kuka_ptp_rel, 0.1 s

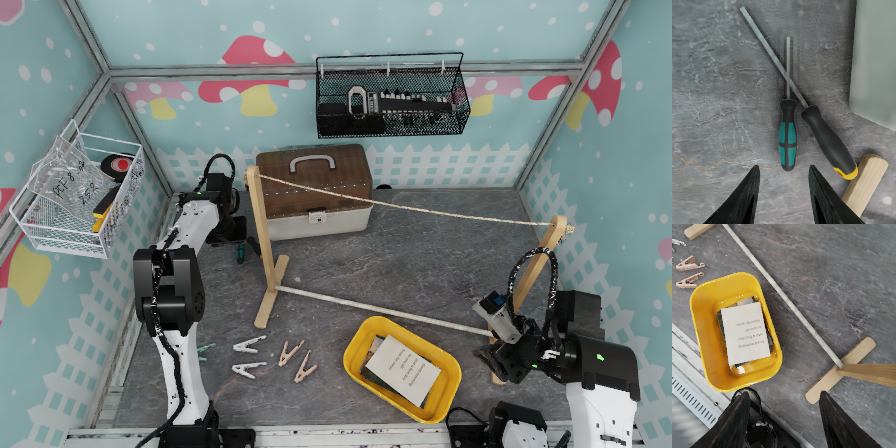R joints -15 40 53 -81 -29 -48, 144 -261 209, 43 37 -82, 63 -78 -2, 59. L joints 0 125 103 -51 -1 -6, 490 310 77, 28 1 -96, 11 -99 2, 42. Camera -112 34 930, 61 -1 -79, -1 -100 0

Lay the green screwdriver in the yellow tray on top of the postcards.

R: PTP_REL {A1 -0.05, A2 -0.01, A3 0.01, A4 -0.02, A5 0.02, A6 -0.07}
R: GRIP(59.8)
L: PTP_REL {A1 0.00, A2 -0.03, A3 -0.06, A4 0.11, A5 0.00, A6 -0.02}
L: GRIP(43.6)
